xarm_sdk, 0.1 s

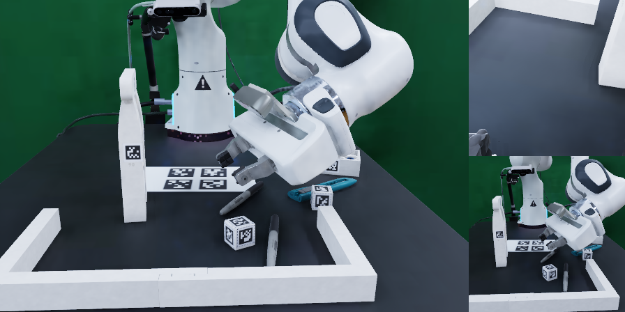R 502 29 89, 20 -85 -48, -97 -25 3, 55. Camera 1059 -27 279, -95 9 -30, 10 100 1
arm.set_servo_cartesian([501.6, 28.6, 89.5, 176.5, -61.0, -72.5])
arm.set_gripper_position(586)

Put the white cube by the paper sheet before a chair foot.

arm.set_servo_cartesian([522.9, 68.6, 73.2, 179.3, -47.5, -66.3])
arm.set_gripper_position(611)
